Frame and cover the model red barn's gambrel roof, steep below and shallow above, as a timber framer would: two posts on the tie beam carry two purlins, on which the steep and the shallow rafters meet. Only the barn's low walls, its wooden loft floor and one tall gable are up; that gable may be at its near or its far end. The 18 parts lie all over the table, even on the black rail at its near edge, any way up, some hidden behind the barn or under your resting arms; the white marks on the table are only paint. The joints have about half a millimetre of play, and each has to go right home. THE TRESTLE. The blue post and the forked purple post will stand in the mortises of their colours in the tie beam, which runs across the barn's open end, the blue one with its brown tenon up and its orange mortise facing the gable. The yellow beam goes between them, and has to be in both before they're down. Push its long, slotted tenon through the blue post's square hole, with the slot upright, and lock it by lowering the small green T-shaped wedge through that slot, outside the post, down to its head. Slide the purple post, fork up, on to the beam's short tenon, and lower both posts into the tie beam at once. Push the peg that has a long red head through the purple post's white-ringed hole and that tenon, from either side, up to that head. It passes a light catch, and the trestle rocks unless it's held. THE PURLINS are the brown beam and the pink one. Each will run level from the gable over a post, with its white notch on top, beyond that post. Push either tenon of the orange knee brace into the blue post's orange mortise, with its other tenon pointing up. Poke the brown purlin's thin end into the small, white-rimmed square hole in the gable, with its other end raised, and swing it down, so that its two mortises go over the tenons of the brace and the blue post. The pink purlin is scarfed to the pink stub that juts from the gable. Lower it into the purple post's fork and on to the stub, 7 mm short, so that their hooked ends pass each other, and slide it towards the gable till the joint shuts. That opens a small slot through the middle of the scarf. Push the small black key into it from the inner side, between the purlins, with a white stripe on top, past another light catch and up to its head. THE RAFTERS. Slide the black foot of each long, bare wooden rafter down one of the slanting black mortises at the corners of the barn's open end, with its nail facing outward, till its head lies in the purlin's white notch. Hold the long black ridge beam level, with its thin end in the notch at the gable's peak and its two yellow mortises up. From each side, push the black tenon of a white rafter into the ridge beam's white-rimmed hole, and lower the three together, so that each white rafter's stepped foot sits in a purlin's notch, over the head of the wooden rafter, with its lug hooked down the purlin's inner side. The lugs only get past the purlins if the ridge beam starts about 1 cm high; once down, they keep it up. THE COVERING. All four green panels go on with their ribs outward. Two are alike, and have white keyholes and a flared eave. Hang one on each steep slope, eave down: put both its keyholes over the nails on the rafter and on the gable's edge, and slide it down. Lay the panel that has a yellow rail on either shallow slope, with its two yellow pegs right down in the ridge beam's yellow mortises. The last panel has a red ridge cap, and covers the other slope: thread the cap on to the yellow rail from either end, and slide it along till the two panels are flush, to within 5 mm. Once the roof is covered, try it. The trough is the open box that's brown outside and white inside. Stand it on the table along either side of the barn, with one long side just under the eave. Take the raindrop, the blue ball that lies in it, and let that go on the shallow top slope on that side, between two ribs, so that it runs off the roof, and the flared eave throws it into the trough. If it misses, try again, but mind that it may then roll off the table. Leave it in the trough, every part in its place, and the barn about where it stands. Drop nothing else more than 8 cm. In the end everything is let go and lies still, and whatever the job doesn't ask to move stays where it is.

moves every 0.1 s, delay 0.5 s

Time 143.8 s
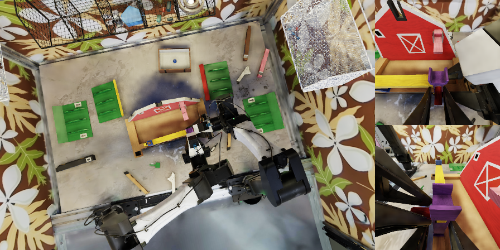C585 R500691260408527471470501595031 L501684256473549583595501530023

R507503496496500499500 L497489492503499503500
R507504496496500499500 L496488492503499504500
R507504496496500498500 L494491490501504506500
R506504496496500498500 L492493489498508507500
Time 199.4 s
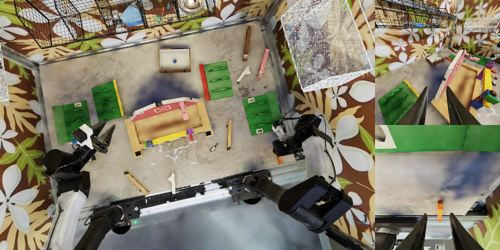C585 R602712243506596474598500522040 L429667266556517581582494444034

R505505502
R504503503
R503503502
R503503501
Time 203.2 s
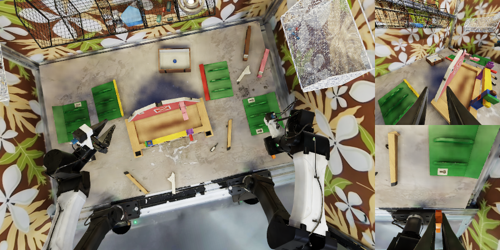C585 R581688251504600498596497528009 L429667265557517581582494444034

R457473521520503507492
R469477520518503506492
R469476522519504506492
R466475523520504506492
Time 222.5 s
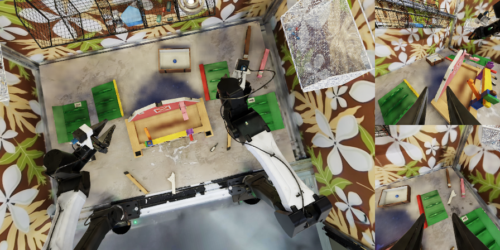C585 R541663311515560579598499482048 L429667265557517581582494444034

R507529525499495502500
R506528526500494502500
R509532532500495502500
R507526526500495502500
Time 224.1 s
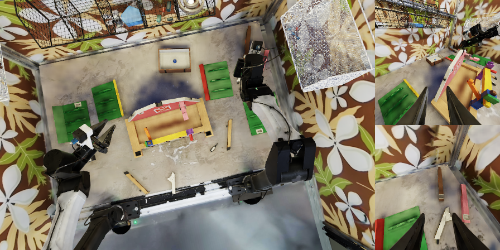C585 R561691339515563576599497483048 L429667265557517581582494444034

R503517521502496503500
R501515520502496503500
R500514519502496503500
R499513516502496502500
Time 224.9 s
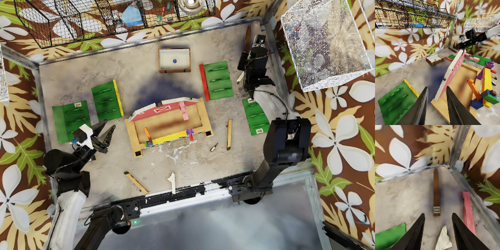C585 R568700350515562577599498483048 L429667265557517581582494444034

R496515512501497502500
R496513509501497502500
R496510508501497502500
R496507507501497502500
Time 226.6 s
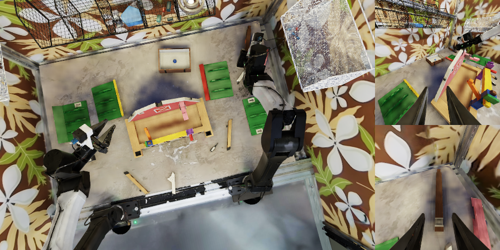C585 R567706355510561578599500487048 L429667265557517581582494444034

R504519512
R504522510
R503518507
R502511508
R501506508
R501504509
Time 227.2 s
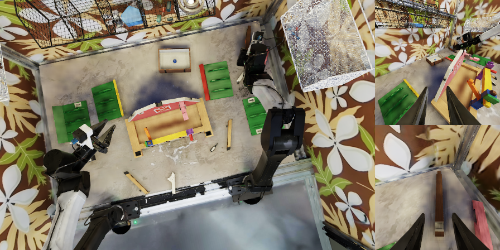C585 R568707358510561579599500487048 L429667265557517581582494444034

R501505507
R501507506
R501509505
R501508502
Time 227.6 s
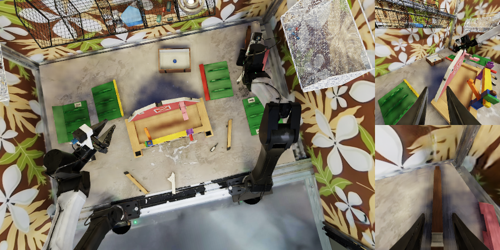C585 R569713360511562578599500486048 L429667265557517581582494444034

R501507500
R500505498
R500505498
R500505498
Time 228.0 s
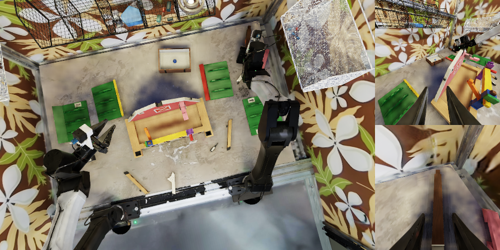C585 R569713363511560579599500486048 L429667265557517581582494444034

R500505498
R500505498
R500504498
R500503498
R500502499
R500502499
R500502499
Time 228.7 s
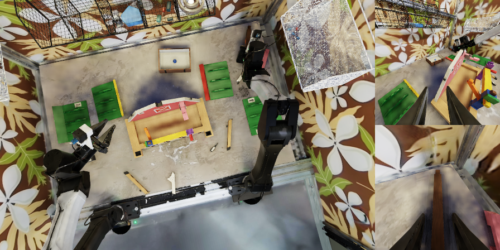C585 R569714364511560579599500486048 L429667265557517581582494444034

hold
hold
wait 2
R500500500500501500460
R500499500500501500460
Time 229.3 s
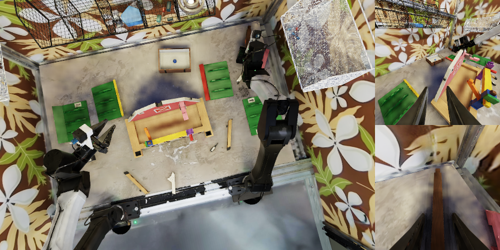C585 R569715364511561578599500486048 L429667265557517581582494444034

R500499500500500500473
R499499500500500500484
R500499500500500500484
R500499500500500500484
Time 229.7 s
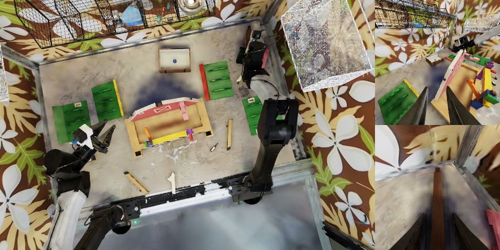C585 R569715364511561578599500486038 L429667265557517581582494444034

hold
hold
hold
hold
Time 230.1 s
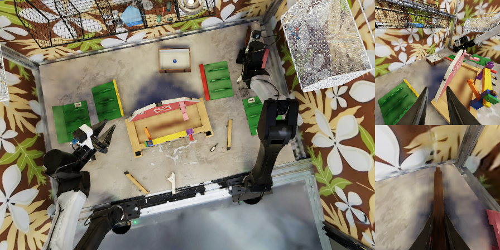C585 R569715364511562578599500487017 L429667265557517581582494444034

R499490500
R499482500
R499476500
R498470500
R491469499501499501490
R483469498502497502490
R477468498503496502490
R471467499504495503490
R466466498505495503490
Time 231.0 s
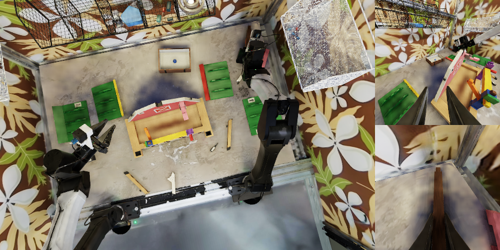C585 R569715364511563577599500487017 L429667265557517581582494444034

R464465498505495504490
R462465495505494504490
R461466493504494505490
R457466489503493505490
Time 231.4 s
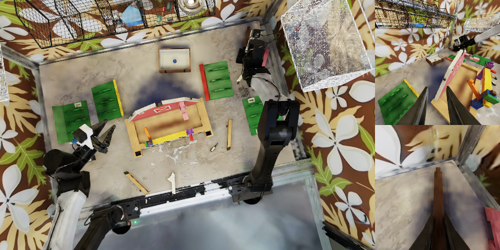C585 R567714362510565575599499488017 L429667265557517581582494444034

R455466486503492505490
R453467484502492505490
R467471488503495504490
R468470487503495503490
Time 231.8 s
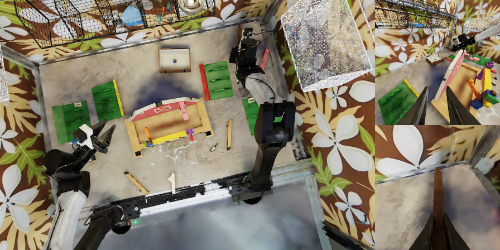C585 R557710362504565576600502494017 L429667265557517581582494444034

R469468484502495502490
R464464481502494502490
R469465485503495502490
R463459482504495502490
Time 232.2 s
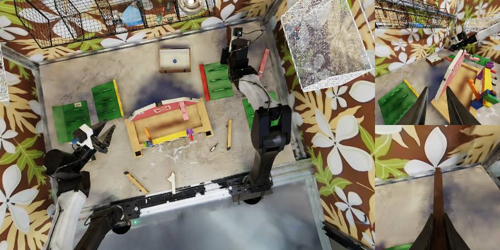C585 R544705359495565576600505502017 L429667265557517581582494444034

R459457478503494502490
R455454475503494502490
R451450473504493502490
R455450475504494503490
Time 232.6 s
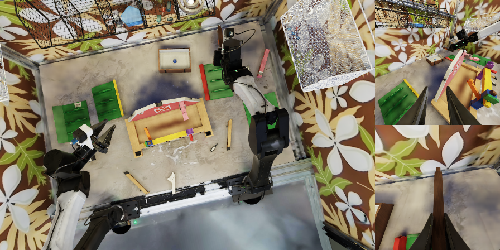C585 R534701355490565575599506508017 L429667265557517581582494444034

R460451477504495503490
R465451478505496503490
R466449478505496504490
R467447477506496504490
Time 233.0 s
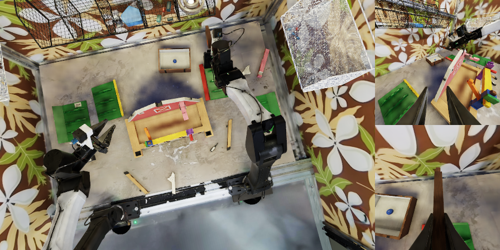C585 R521694349483565574598507517017 L429667265557517581582494444034

R467446477506496504490
R471448478506497504490
R474451478505497504490
R479455480505498504490
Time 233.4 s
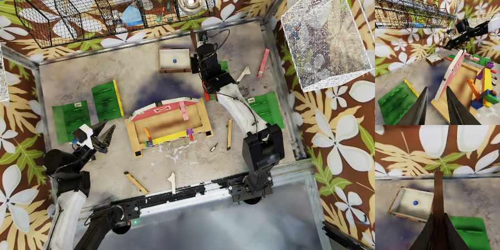C585 R507687342476565572597508525017 L429667265557517581582494444034

R483458481505498504490
R485460483505499504490
R486460484505499504490
R486459484505499505490
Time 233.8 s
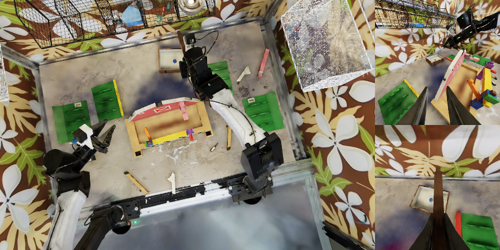C585 R496678335470564571595509531017 L429667265557517581582494444034

R486458483505499505490
R488458484506499505490
R489459485506499505490
R490460485506499505490
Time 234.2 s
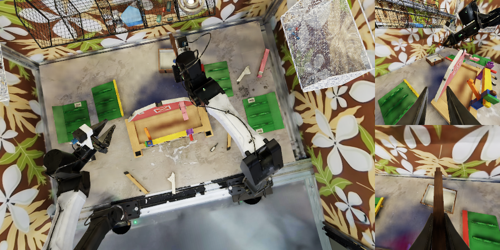C585 R490674329467564570593510535017 L429667265557517581582494444034

R491461486505499504490
R491462486505499504490
R491461486506499505490
R492462485505499505490
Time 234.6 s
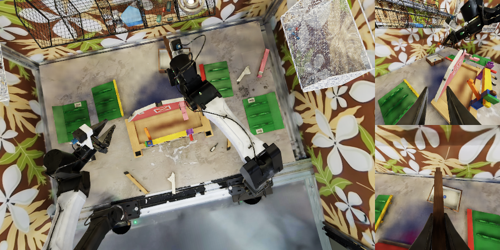C585 R486671325464563569592511538017 L429667265557517581582494444034

R492462485505499505490
R491462484505499505490
R490462483505499505490
R488459479505498505490
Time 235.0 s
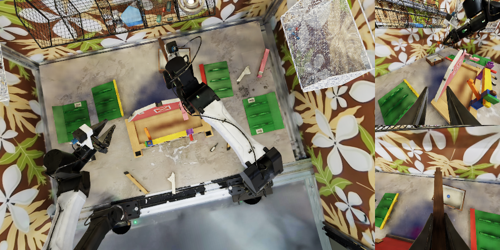C585 R482668322462563568591511540017 L429667265557517581582494444034

R486456477505498506490
R483452471505497506490
R482450466505496507490
R483451465505496507490
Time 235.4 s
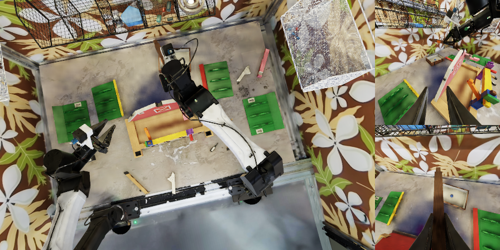C585 R479665318460563567590512543017 L429667265557517581582494444034

R484454463504496507490
R484457462502497507490
R484459460501497507490
R490464470502499506490
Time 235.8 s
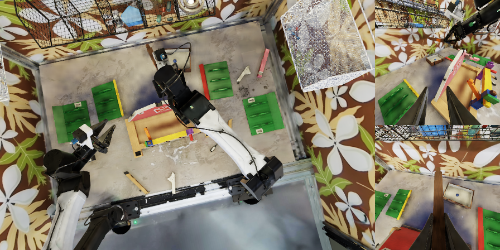C585 R474660311456562565587513547017 L429667265557517581582494444034

R493470468500500505490
R493474466499501505490
R490475459497501505490
R493474466499501505490
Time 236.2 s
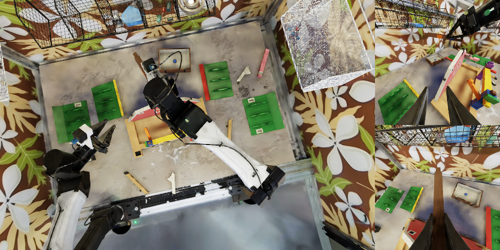C585 R467653300450561562584516552017 L429667265557517581582494444034

R495477466498502504490
R499482466497504503490
R498487461495505503490
R498486467497504503490
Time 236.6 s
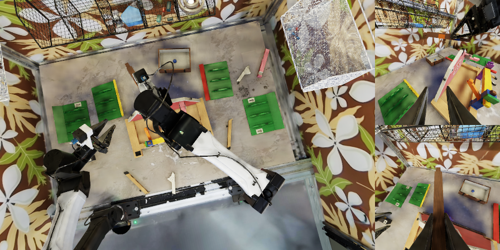C585 R462652290448563558582518554018 L429667265557517581582494444034

R500486466496505503490
R502487466496506502490
R503486469497506502490
R502488465497506502490
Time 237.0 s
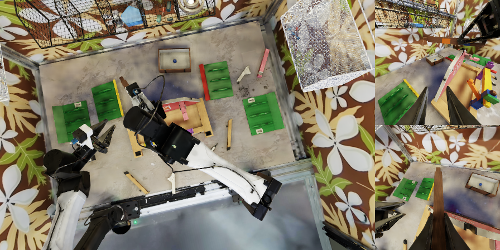C585 R457653280448566554582521554018 L429667265557517581582494444034

R504491465497506501490
R506491467497507501490
R507491469498506501490
R508489476499506501490
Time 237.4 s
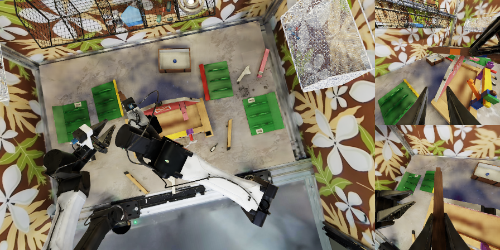C585 R455655268450571550583522552018 L429667265557517581582494444034

R508488481500506501490
R509487485501506502490
R508487487501505502490
R508488488501505501490
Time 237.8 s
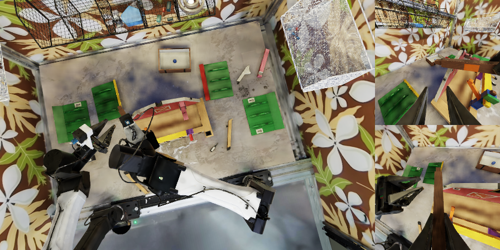C585 R453657256453575547584523549018 L429667265557517581582494444034

R508488488502504501490
R508488488502504501490
R508490488502504501490
R509491489502504500490
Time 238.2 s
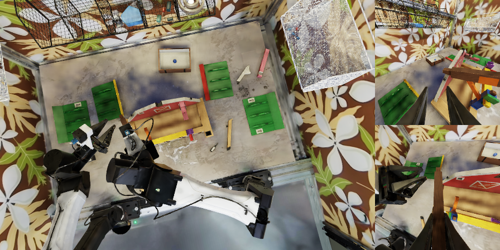C585 R454658250455577546586523546018 L429667265557517581582494444034

R509491491502504500490
R509491493502504500490
R509491494503505500490
R509492494503505500490
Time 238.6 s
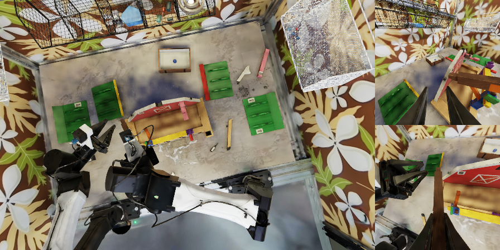C585 R454659246457578545587522544018 L429667265557517581582494444034

R509493494503505499490
R508494496503504499490
R507493499503503500490
R506493501503503500490
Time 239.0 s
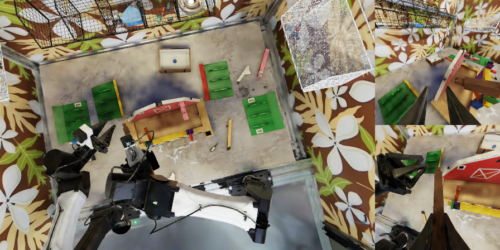C585 R455660242459579545588521543018 L429667265557517581582494444034

R505493501503503500490
R505493501503502500490
R504494501503502501490
R504495501503501501490
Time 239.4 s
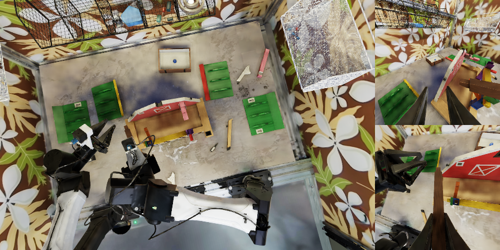C585 R456660240461580546589520541018 L429667265557517581582494444034

R503495501
R503496500
R503497500
R503497500
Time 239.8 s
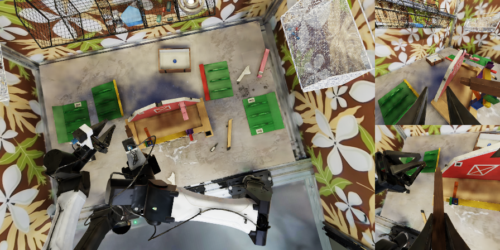C585 R457659240462579548590519540018 L429667265557517581582494444034

R501497500
R499497500
hold
hold
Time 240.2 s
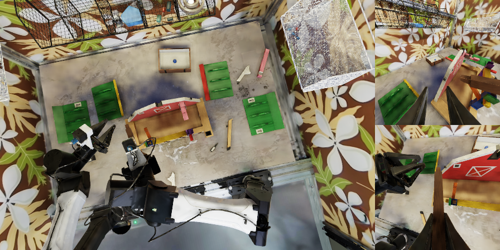C585 R457659241463578550590518540018 L429667265557517581582494444034

hold
hold
hold
R503506500500502497490
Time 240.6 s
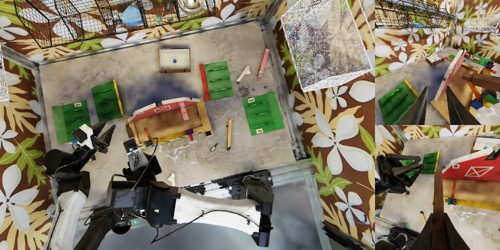C585 R458658240462578550590519540018 L429667265557517581582494444034

R506512499501504494490
R511516504503507491490
R514521509504508488490
R514524514504508487490
R513525515504508487490
R512523515504507488490
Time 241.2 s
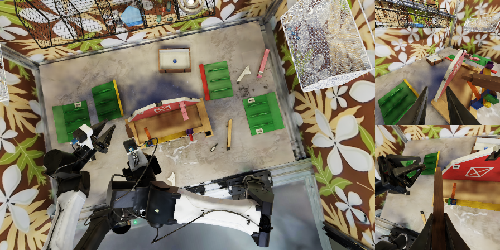C585 R458658241462578550590519539018 L429667265557517581582494444034

R511520514504506489490
R510520514503506490490
R509521514502505490490
R507522512502504491490
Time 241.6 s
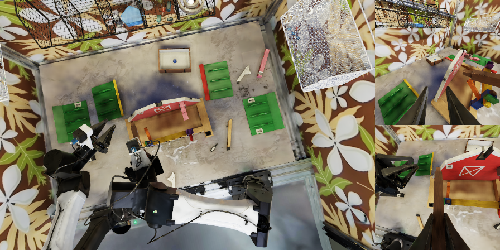C585 R460660242469578555593513535018 L429667265557517581582494444034

R506522510501503492490
R505523509501502492490
R503522509500502494490
R501520509500502494490
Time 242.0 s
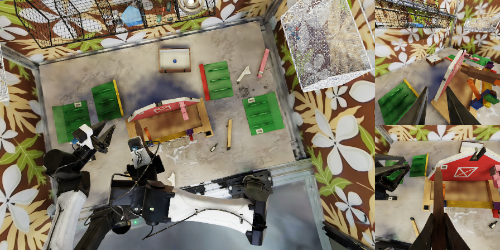C585 R462662244475577559595507531018 L429667265557517581582494444034

R500519509500502495490
R499517509500501495490
R499516509500501495490
R500516509500501495490
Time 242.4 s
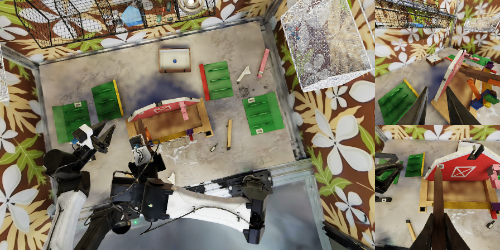C585 R463664245478577560595504530018 L429667265557517581582494444034

R500517508500501494490
R500517507500501494490
R501517506500500494490
R501515506500500494490
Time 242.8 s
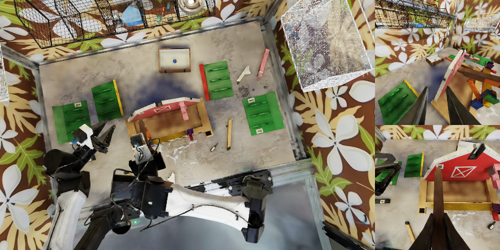C585 R463665246478577560596505529018 L429667265557517581582494444034

R501514506500500494490
R501514506500501495490
R501512505500501495490
R501507503500500497490
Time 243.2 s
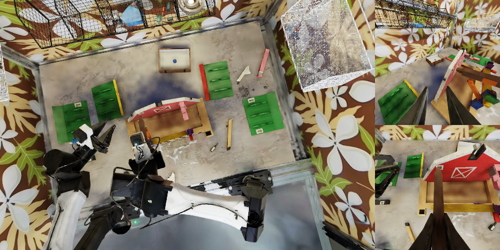C585 R463666247478577560596505528018 L429667265557517581582494444034

R501501501
hold
hold
hold
